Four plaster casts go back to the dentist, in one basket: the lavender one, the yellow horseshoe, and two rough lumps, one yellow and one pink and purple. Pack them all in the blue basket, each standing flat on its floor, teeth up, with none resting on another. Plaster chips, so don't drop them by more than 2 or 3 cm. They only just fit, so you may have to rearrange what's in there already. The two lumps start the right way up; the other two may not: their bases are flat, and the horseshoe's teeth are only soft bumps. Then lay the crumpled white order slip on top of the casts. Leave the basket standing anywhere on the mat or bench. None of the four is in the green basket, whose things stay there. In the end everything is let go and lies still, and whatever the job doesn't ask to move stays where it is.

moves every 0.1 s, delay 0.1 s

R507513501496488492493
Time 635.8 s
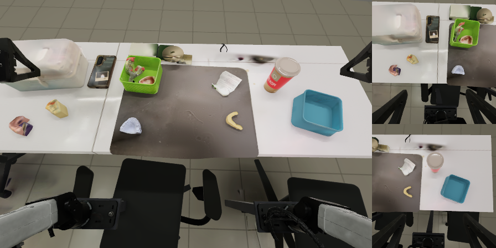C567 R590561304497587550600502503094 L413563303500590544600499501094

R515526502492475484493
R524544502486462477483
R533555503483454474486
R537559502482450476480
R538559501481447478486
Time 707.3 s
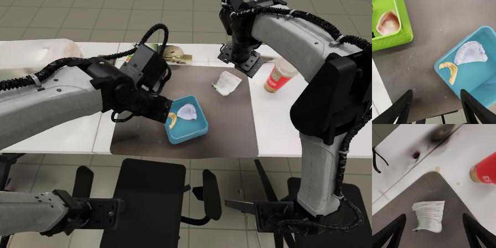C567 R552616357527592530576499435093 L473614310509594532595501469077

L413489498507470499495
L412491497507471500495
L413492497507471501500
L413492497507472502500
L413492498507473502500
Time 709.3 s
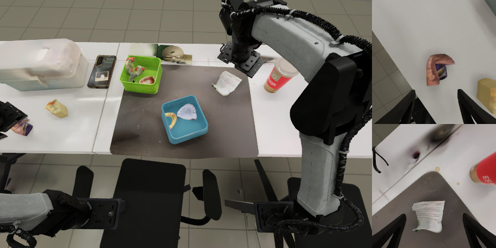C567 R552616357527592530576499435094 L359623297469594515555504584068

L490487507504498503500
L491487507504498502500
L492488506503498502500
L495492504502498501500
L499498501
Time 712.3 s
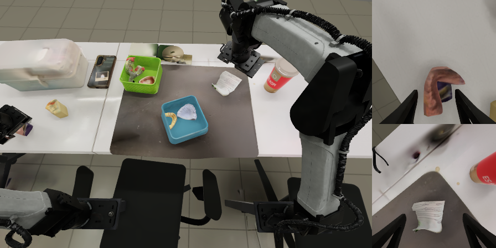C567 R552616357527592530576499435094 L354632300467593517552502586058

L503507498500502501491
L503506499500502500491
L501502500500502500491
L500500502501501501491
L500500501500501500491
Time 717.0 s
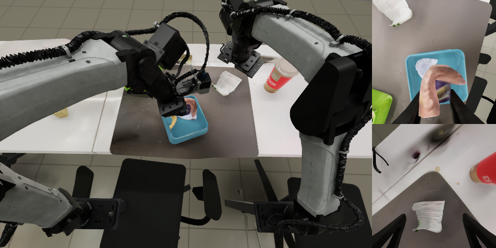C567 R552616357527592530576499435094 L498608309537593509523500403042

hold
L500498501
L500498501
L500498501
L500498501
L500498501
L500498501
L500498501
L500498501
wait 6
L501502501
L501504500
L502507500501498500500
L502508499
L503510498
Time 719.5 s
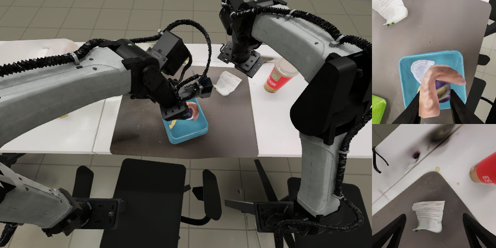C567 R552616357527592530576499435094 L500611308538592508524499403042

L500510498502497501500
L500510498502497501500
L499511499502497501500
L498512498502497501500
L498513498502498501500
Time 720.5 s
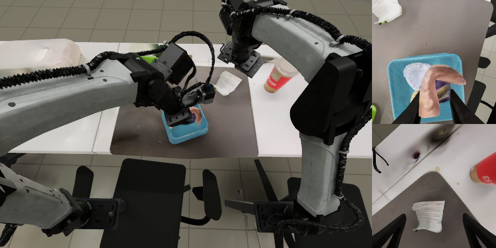C567 R552616357527592530576499435094 L502615306539592509525499403042

L496516498501498503500
L498515498501498502500
L498516498501498502500
L497518497501498503500
L497518498501498503500
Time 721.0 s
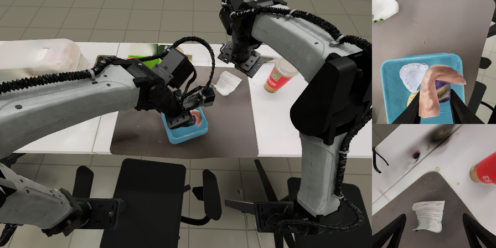C567 R552616357527592530576499435094 L502618304538592509526499403042

L498518498501498503500
L499519498501498503500
L498518499501498503500
L499519499501498503500
L499520499500498503500
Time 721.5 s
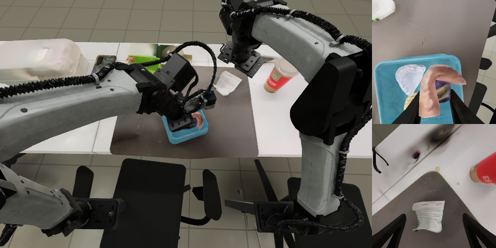C567 R552616357527592530576499435094 L504619304539592510526499403042

L498523498500499504500
L497525498499499505500
L496527498498499506500
L495529499498498506500
L495529499498498506500
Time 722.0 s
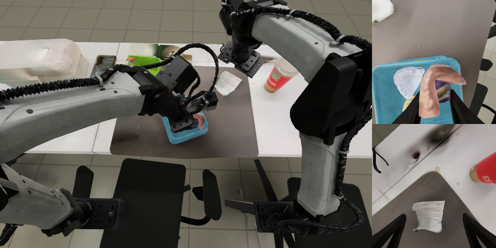C567 R552616357527592530576499435094 L505620303539592510525500403042

L496526499498498505500
L496527499498498505500
L496528500499498505500
L497527500499499505500
L498526500500499504500
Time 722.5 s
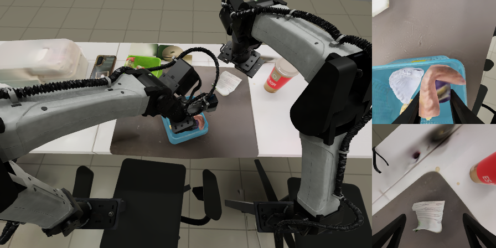C567 R552616357527592530576499435094 L506623304538592509526499403042

L499525501500499504500
L501524501501498503500
L502524502501498503500
L502524502501498503500
L501524501501498503500
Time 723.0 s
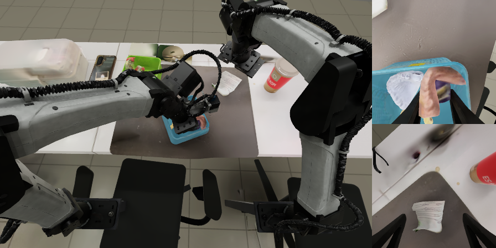C567 R552616357527592530576499435094 L507625304539592510526500403042

L500522500500499503500
L498521499500499503500
L497521499500499504500
L497521499499499504500
L496521499499499504500
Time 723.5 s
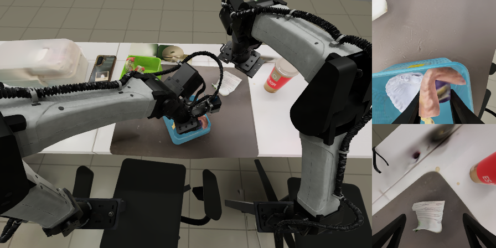C567 R552616357527592530576499435094 L509626304539591511526500403042

L496520499499499504500
L495517498499499503500
L496511498
L497505499
hold
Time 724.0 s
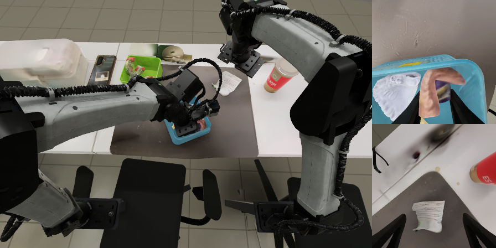C567 R552616357527592530576499435094 L508630304537593510526500404042

hold
hold
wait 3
L501500501501498500500
L503499502501496500500
L504499502501496500500
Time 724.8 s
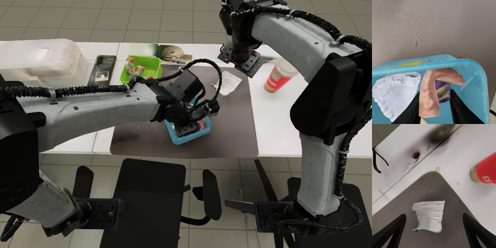C567 R552616357527592530576499435094 L507631304536593511528501404042

L505499501501497499500
L504499502
L503499502
L502500502
L502500501
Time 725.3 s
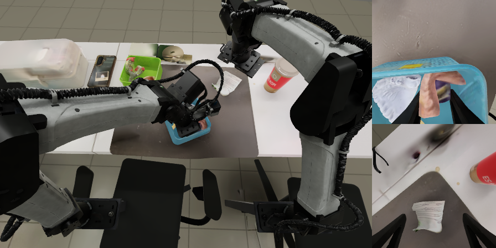C567 R552616357527592530576499435094 L508631304536592512530501405042

hold
hold
hold
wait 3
L500499500500500500514
L500499500500500500506
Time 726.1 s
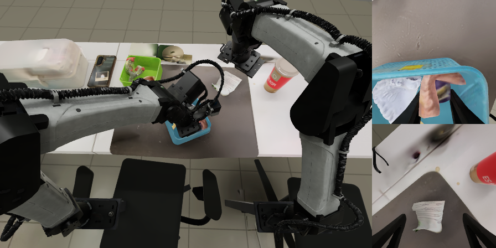C567 R552616357527592530576499435094 L509631304536592513530501405044

hold
hold
hold
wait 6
L497480497499500501500
L494460495498500502500
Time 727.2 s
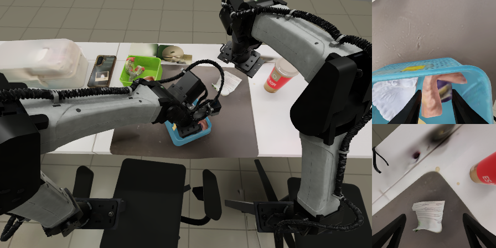C567 R552616357527592530576499435094 L509631304536592513530501405048

L495443495
L497429498500499500500
L487429500501493499500
L476435502499486499500
L445462503495473502500
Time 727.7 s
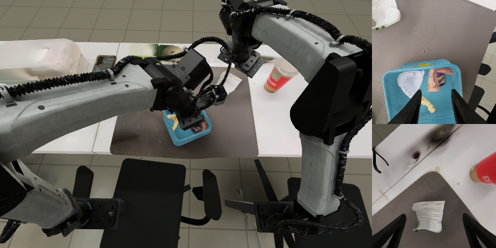C567 R552616357527592530576499435094 L509613304536593512533500406048

L422481506492463504500
L403494510490456505507
L398501508489454506507
L402500506490455505507
L406499505490456505500
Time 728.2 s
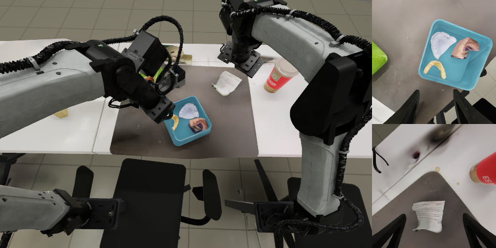C567 R552616357527592530576499435094 L480610308525596516571493430055

L406498504491456504505
L407499503491456504500
L407500503490456504500
L408499504490456503500
L409499504489456503506
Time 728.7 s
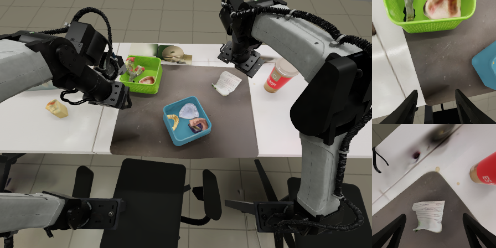C567 R552616357527592530576499435094 L445611315512598516598491482061

L410500505489456503506
L411501505488456502506
L411503501487456502500
L412502500487456501505
L414501499487456501500
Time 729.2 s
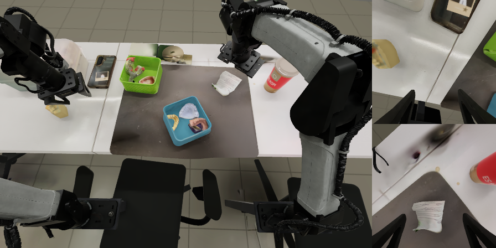C567 R552616357527592530576499435094 L405613321502600508588494547071

L423501498488461500500
L433500497489466500500
L454502493491477500500
L470504491493486500500
L487503487494493499500
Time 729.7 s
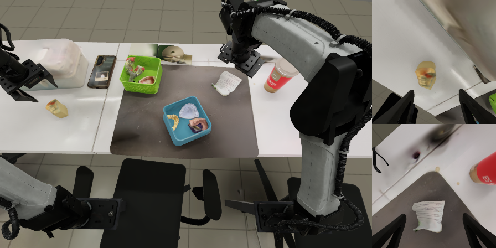C567 R552616357527592530576499435094 L381615325500600502564498576072

L493501489495496499500
L495499490495497500500
L495498490495498500500
L495498490495498500500
L495499489496498500500
